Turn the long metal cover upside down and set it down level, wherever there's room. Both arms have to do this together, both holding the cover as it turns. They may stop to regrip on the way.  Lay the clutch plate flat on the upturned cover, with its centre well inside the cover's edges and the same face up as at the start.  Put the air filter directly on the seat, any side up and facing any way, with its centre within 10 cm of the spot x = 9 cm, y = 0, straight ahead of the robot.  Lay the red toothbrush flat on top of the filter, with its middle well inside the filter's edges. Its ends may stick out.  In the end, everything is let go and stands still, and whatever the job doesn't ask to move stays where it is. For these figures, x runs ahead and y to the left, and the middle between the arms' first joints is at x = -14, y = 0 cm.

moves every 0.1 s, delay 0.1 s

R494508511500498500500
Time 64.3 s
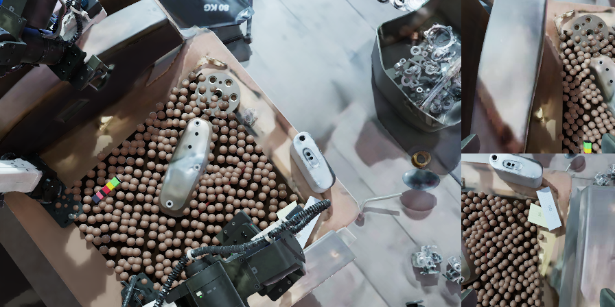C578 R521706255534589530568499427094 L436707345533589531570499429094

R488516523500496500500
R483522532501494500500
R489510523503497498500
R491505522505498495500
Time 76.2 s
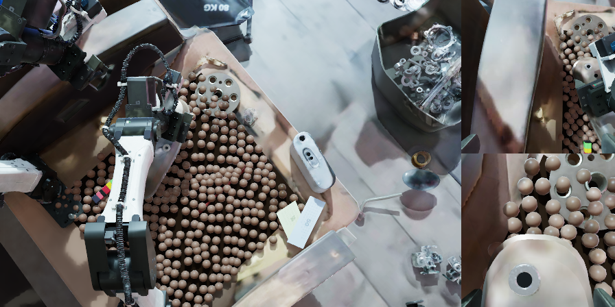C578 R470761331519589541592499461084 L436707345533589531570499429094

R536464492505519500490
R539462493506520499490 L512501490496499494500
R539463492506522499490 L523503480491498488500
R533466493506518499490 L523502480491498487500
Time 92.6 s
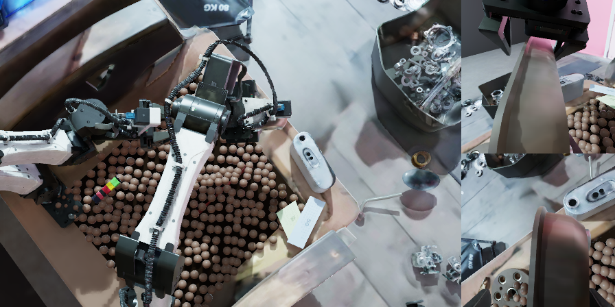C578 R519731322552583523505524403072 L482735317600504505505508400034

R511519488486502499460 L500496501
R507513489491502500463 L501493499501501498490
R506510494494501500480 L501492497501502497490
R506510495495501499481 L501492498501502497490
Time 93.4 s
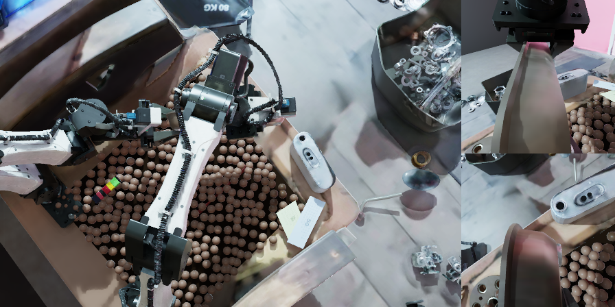C578 R521736319551585515505515401035 L481737318600506507506511401034

R508499500526501499490 L505487501529502496490
R509496505529500498490 L506485502531501496490
R509496508530500498490 L506486503532501496490
R509495509531499498490 L506486504533501496490
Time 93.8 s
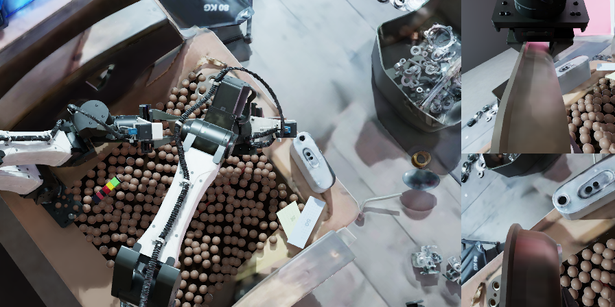C578 R521738316549580535501540408034 L481739316600508505501538408034

R509494510531499498490 L507486505533500496490
R509492510532499497490 L507485504533501495490
R509489510533499497490 L507484503534501495490
R510487509533500496490 L507483503535501495490
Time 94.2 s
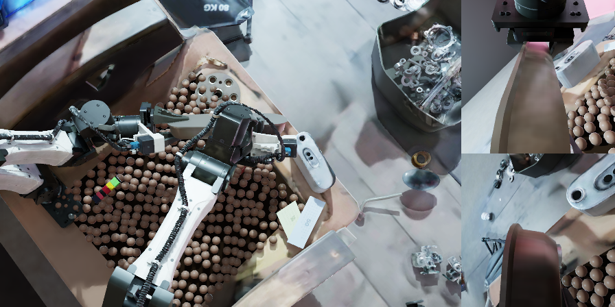C578 R521740316548568555499563422034 L481741317599509505499561421034

R509485510534499496490 L508483503535502495490
R510484509534500496490 L508483503536502495490
R510483507535500496490 L508483502536503495490
R510480507535501496490 L508482501536503495490
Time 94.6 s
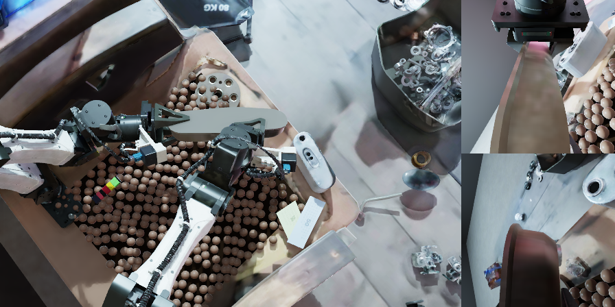C578 R522742317547552571497582442034 L481742318599509507497580441034

R510477505536501495490 L508481500537504495490
R511475504537502495490 L509480500537504494490
R511477503537502495490 L509483499538505495490
R511481503536502496490 L509486499537505497490
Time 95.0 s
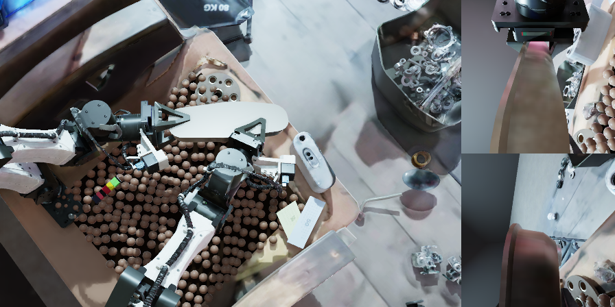C578 R522741318548532582496594465034 L482741319599507509497593463034

R510481501536502497490 L509487497537505497490
R510479499528503496490 L508486496529506497537
R510478495520504495490 L508486493520506496537
R508477493514504495490 L508489493512506497526
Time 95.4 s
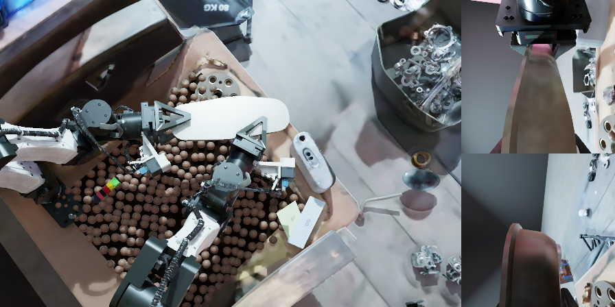C578 R523743321548513587494599488034 L482739320599504510497600491056

R506472494513502495490 L506498495505504500500
R505477494511502495490 L506501496501504501500
R505480494510502496490 L506504497499504502500
R504481494509502496490 L494502496498503509512
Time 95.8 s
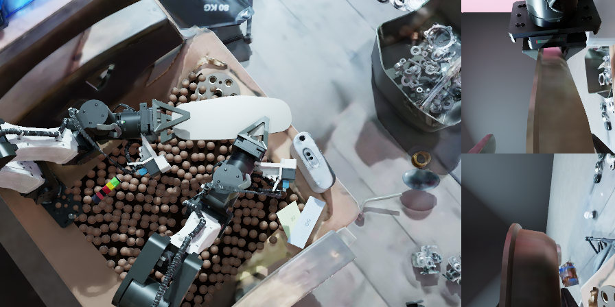C578 R524741320549509587495600492034 L483736320600500508500600500069

R504482494509502496490 L484501496498503514512
R504482495509501496490 L478503496496503519507
R504484494507501495490 L485511498495502517500
R504489494504502495490 L489517500494502518512
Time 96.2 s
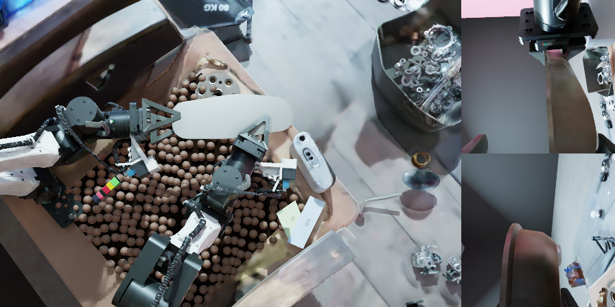C578 R524739321549506587494600496034 L477731318600505506495600503082

R504490494504502494490 L490518501494501518512
R504490494504502495490 L487518501493501518506
R503489495505501496490 L487523499492500518500
R502488495505500497490 L489529498490501519500
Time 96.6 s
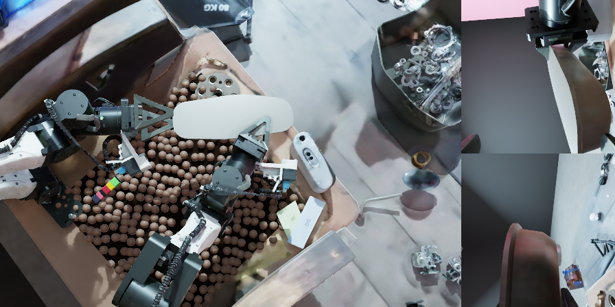C578 R524740320551507586496600494034 L474726318599508506491599507093

R502487496506500497490 L489535498488501521500
R502486496507500497490 L489535499488500520500
R502484496508500497490 L488532498489500519500
R502484496508500497490 L490531497489501518500
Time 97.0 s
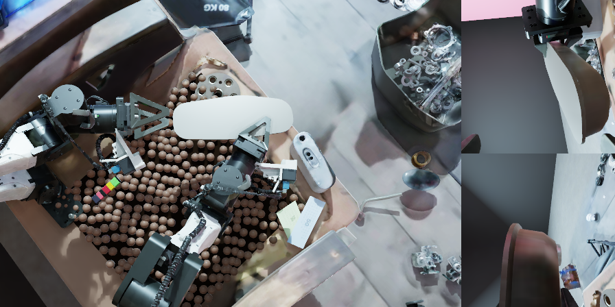C578 R524741320551508586496600493034 L471727319599516507484599506093

R502484496508500497490 L492530497467496514500
R501484496508500497490 L495529497445491511500
R502483496508500497490 L495529497427486508500
R501483496508500497490 L496527497417483507500
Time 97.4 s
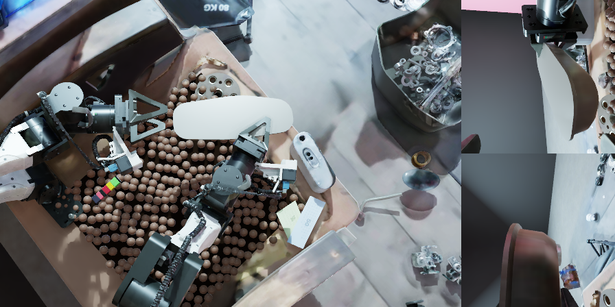C578 R524741320551508586496600492034 L470728318598520506482596477093

R502483496508500497490 L496525498413482506500
R502483496508500497490 L496524498411481505500
R502483496508500497490 L496523498410480505500
R502483496508500497490 L497523498409480505500
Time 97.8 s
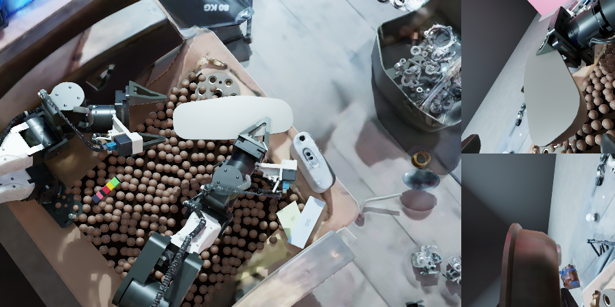C578 R524741320551508586496600492034 L470728318598521506492563423093

R502483496508500497490 L497523498431485506500
R501482497508500497490 L497522498453491508500
R500480499508500496490 L497522498470495509500
R499479500509499496490 L497522498479497509500
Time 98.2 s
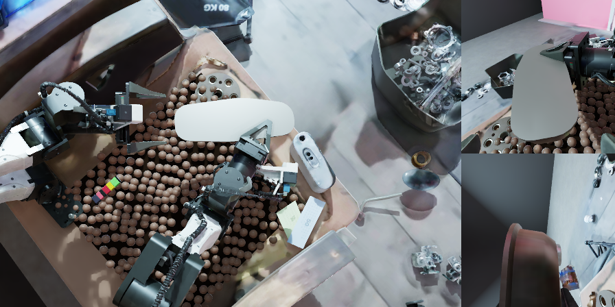C578 R525742319551509585495600492034 L470728317598521506503514401093

R499479500509499496490 L497522498484498510500
R499479500508499496490 L497522498487499510500
R499480501508499497490 L497522498488499510500
R499481501508499497490 L497522498489499510500
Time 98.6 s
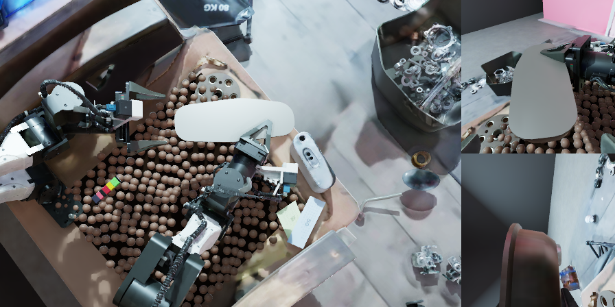C578 R525742319552509585496600492034 L470728317598521506505508400093

R499481501508499497490 L497522498489500510500
R499481501508499497490 L497522498489500510500
R499481501508499497490 L497522498489500510500
R499481501508499496490 L497522498489500510500
R499481501508499497490 L497522498489500510500
R499481501508499497490 L497522498489500510500
R499481501508499497490 L497522498490499509500
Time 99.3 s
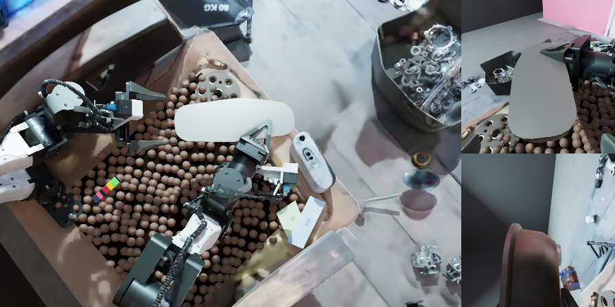C578 R525742319552508585496600493034 L470728317597522506504507400093

R499481501508499497490 L497521498491499509500
R499481501508499497490 L497518498493500507500
R499481501508499497490 L497516499494500507500
R499481501508499497490 L497515499495500506500
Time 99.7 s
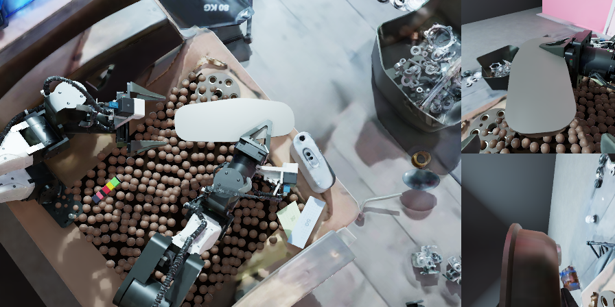C578 R525742319552508585496600493034 L470730317597525505504503400093

R499481501508499497490 L498514498495500506500
R499483501507499497490 L498514498495500505500
R499486501506499498490 L498514498495500505500
R499490501504499498490 L498513498495500505500
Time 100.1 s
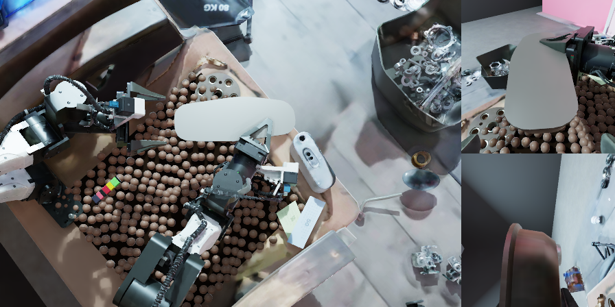C578 R525739319552504585498600497034 L470730317597525505505502400093

R498493501 L498513498496500505500
R498494501 L498514498496500505500
R499495501 L498514498496500505500
R499496501 L498513498496500505500
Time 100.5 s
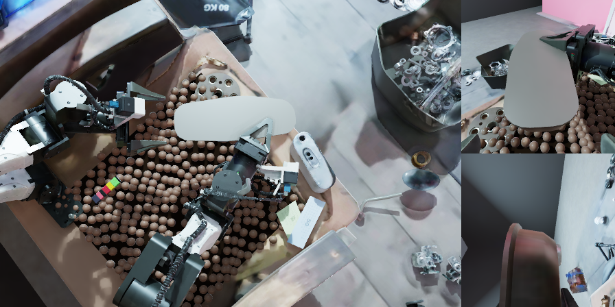C578 R525738319552502585499600498034 L470730317597525505505502400093

R499496501 L498514498496500505500
R498496501 L498513498496500505500
R498496501 L498514498496500505500
R498496501 L498514498496500505500
R498496501 L498514498496500505500
R498496501 L498514498496500505500
R498496501 L498514498496500505500
R498497501 L498513498496500505500
R499497501 L498510498497500504500
R499498500 L498507498498500503500
L499505499
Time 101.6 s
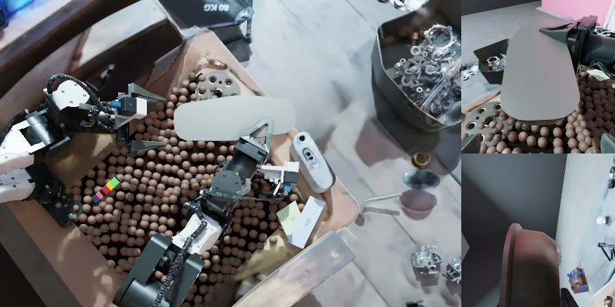C578 R525737319552501586499600499034 L470732317596528504505500400093

L499504499
L499503499
L500503499
L509504500499499509500
L519506501498498516500
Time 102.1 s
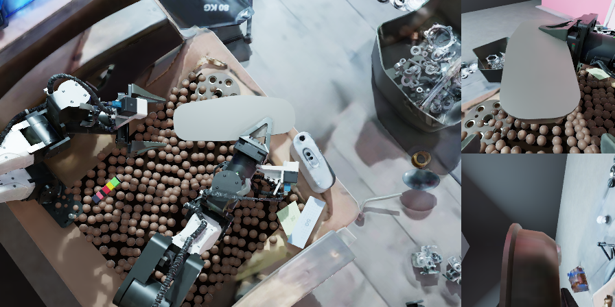C578 R525737319551501586499600499034 L470733317595530504505499400093

L522507503499498519500
L516511504500497520500
L509517505500496520500
L507518504501496520500
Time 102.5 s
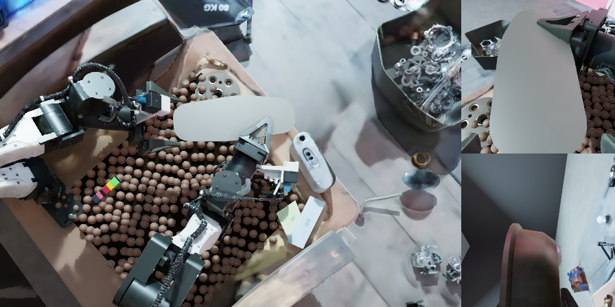C578 R525737319551501586499600499034 L478733317589546503505496400093

L508517502501497519500
L507516503501497519500
L503513503502497514500
L501512503502498514500
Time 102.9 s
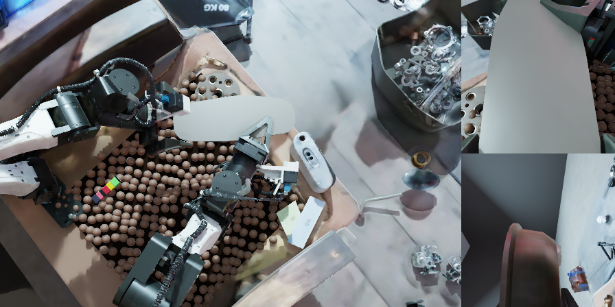C578 R525737319551501586499600499034 L482735317582558503507496400093

L501511502502498513500
L504509502502499513500
L503504501503499507500
L501499502503499501500
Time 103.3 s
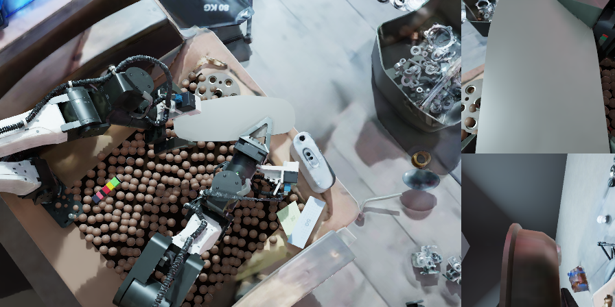C578 R525737319551501586499600499034 L484737318576565504509496400093

L499498502503499500500
L499498502
L499498501
L499498502
L499498502
L499498502
L499498501
L499498501
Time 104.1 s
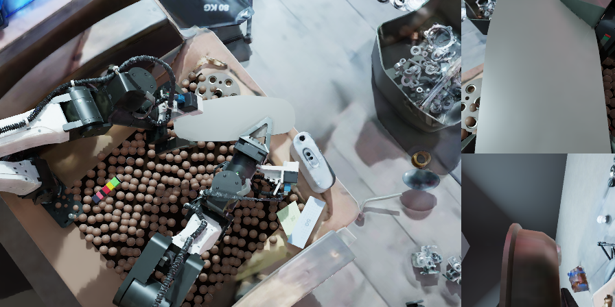C578 R525737319551501586499600499034 L484737318575566504509497400093

L499498501
L499498501
L499498500
L499498500
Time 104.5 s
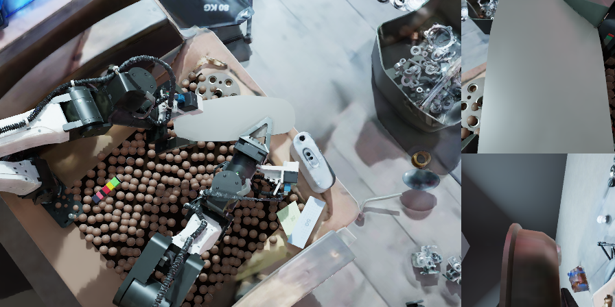C578 R525737319551501586499600499034 L484737318575566505510497401093

L499498500
L499498499502501499460
L500498500502501499460
L499498502502500499466
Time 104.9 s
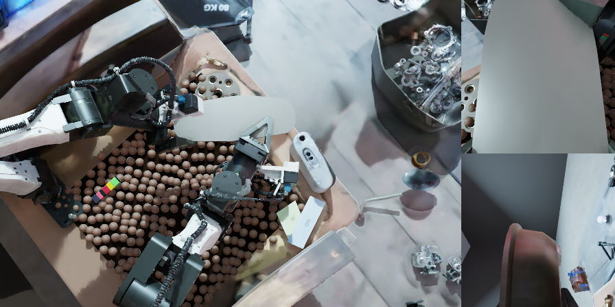C578 R525737319551501586499600499034 L484737317575566504509497400085

L499498501502500499466
L499498501503500499466
R500500501500500500537 L499498501
R500500501500500500537 L499498502
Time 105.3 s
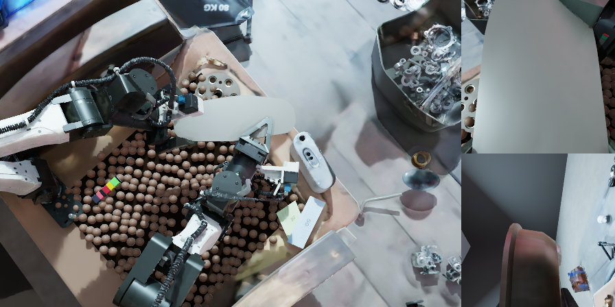C578 R525737319551501586499600500039 L484737317575566504509497400085

R500502501499500500526 L499498502
R500508501496500501500 L503494501503501496490
R500508501496500501500 L503493501503501496490
R500508501496500501500 L503493501503501496490
R500508501496500501500 L503493501503501496490
R495511487496500501510 L503493502503501496490
R490514473496500501510 L503493504503501496490
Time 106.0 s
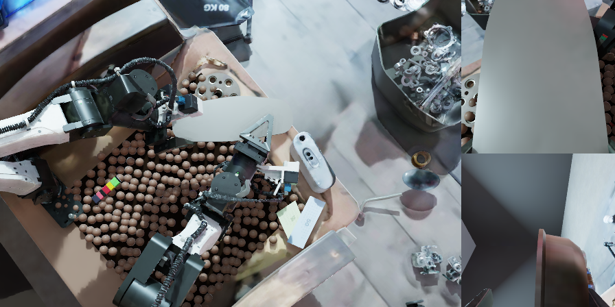C578 R525735319551498586500600503075 L483738317573568505510497401085

R489517468496500501505 L503493504503501496490
R488519465496500501510 L504492505503501496490
R487519465496499501510 L505491506503501496490
R487519468496499501506 L505491507503501495490
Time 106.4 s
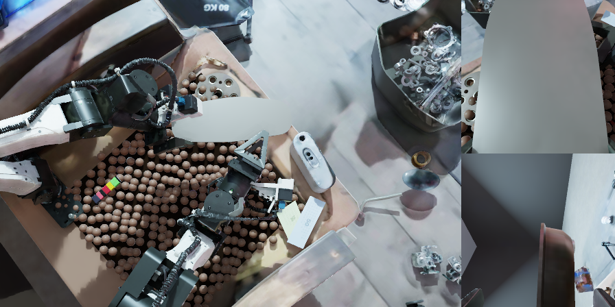C578 R521737307552498585500600502089 L482739318572569505510497400085

R491514480497499501500 L504504509503498495490
R495511493497499501500 L504517512503494495490
R497512498496498501500 L504513507503486495490
R498514498495499502500 L506498504503479493490
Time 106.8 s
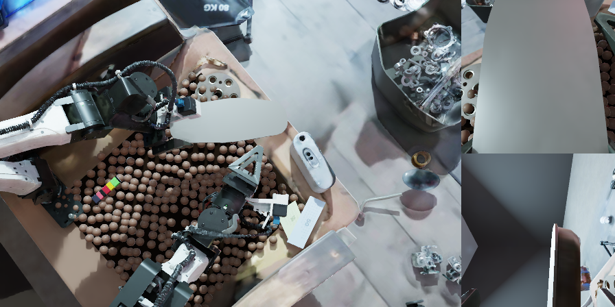C578 R519737302552497585501600504090 L480745318570572507513497401085

R498514498495499502500 L507482502505473490490
R498515498495499502500 L505474500506471488490
R498516498495499502500 L494477503506467487490
R498516498495499502500 L485484506505465488490
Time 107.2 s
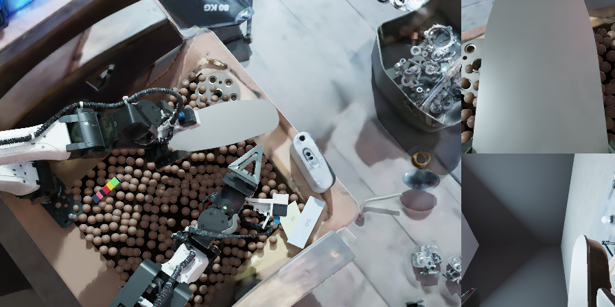C578 R519736302552496586501600504090 L478748313564573523533501406085

R498517498494499502500 L475496507504464489490
R499518498494500503500 L469502508504464490490
R499518498494500503500 L475499510504470491490
R499518498494500503500 L473501511505472492490
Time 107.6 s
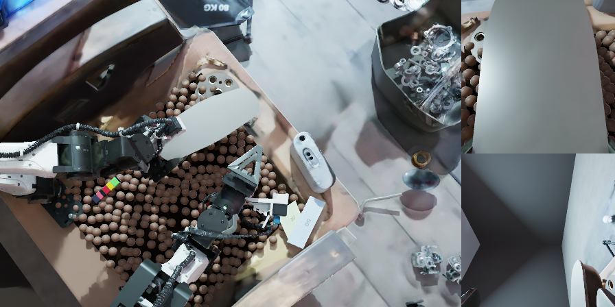C578 R519736302551495586501600505090 L471752311558572539554502416085

R499518498494500503500 L470503511505473492490
R499518498494500503500 L468506509505475492490
R499517498494500503500 L464509508505476494490
R499516499495500502500 L462511509506475494490
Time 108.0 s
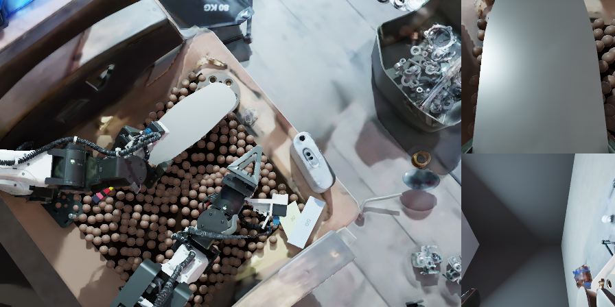C578 R519737302551496586501600504090 L461758309550571550570501428085

R500513500495500502500 L464510510506477494490
R500512500496500502500 L462513511507477495490
R500512500496500502500 L461515511507477495490
R500512500496500502500 L463514511508478496490
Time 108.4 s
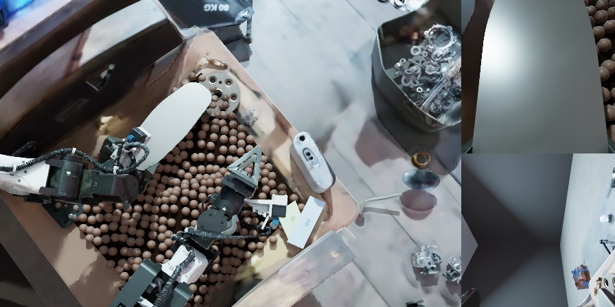C578 R519737302551497586500600503090 L451765307542571556580500440085

R500512500496500502500 L468515513508481496490
R500512500496500502500 L474515515509484497490
R500511500496500502500 L478515515510487498490
R501510501496500501500 L485509514511490498490
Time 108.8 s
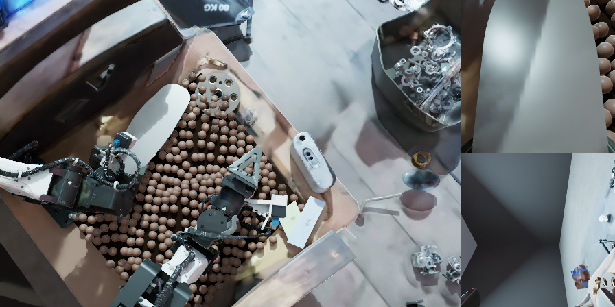C578 R519738302551498586500600503090 L444772307536572559586499449085

R501508501497500501500 L491506513510492497490
R500506501 L491507513508494499490
R501505500 L490508512508495500490
R501505500 L489509511507496502490
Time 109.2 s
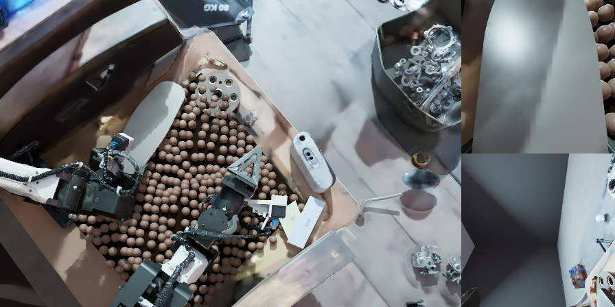C578 R519739302551499586499600501090 L444774308536568563588497453085

R501504501 L489511509507497503490
R500504501 L488512509506497503490
R500504501 L487513508505498504490
R500504501 L487512507504498504490
